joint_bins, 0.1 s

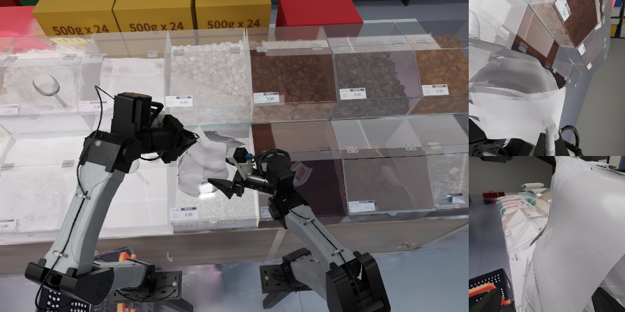R joints 19 59 30 25 -48 -2, 254 -9 400, 38 92 -5, 92 -39 -2, 80. L joints -19 76 96 -61 28 -68, 290 44 503, 46 -67 -58, 35 -47 81, 8. Camera -141 -38 1064, 55 -3 -84, -6 -100 -1

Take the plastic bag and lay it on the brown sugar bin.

128 128 129 127 128 127 222 128 128 128 128 128 128 0
